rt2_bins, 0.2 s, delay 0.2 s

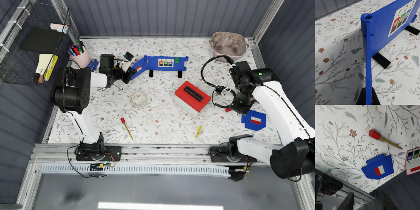R 164 -321 147, 10 -27 -96, 78 -58 25, 35. L 428 165 67, 59 -62 -51, -73 -69 -1, 4. Camera -196 23 840, 47 2 -88, 1 -100 -1

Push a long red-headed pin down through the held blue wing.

0 142 132 110 119 144 184 155 128 128 128 128 128 128 255
